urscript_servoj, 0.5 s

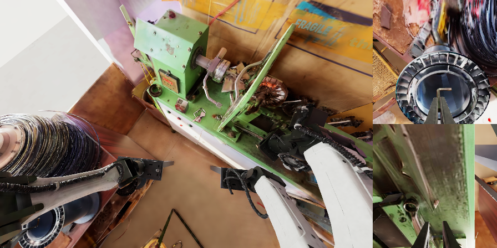R joints -23 61 30 -54 -2 110, 144 -286 144, 9 -1 -100, -73 68 -7, 17. L joints 129 100 81 -60 5 26, -217 520 227, -4 20 -98, 98 22 0, 4. Camera 57 -2 666, 28 8 -96, 10 -99 -5
servoj([-0.3997, 1.0664, 0.5274, -0.9431, -0.0263, 1.9232]) # right
rq_move(208) # right
servoj([2.2560, 1.7484, 1.4095, -1.0469, 0.0911, 0.4556]) # left
rq_move(244) # left

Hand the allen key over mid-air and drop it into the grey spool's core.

rq_move(210) # right
servoj([2.2631, 1.7547, 1.3773, -1.0540, 0.0722, 0.4312]) # left
rq_move(255) # left
